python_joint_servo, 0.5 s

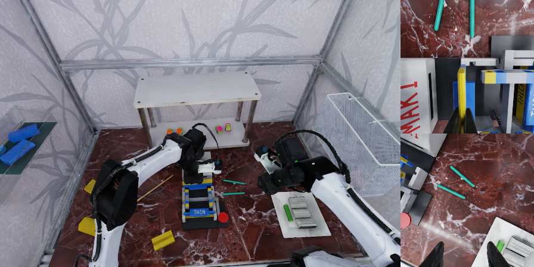R joints 13 65 58 -56 -6 -11, 255 -229 183, 40 19 -89, 42 -91 -1, 45. L joints -37 119 99 -58 14 49, 325 2 102, 0 -31 -95, -100 -1 1, 6. Camera -116 22 828, 70 -4 -72, -6 -100 0
right.servo_j([0.228, 1.129, 1.009, -0.971, -0.096, -0.194])
right.gripper.move(0.045)
left.servo_j([-0.641, 2.076, 1.730, -1.018, 0.238, 0.859])
left.gripper.move(0.006)

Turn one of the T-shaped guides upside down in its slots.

right.gripper.move(0.046)
left.servo_j([-0.658, 2.031, 1.650, -0.960, 0.243, 0.858])
left.gripper.move(0.000)
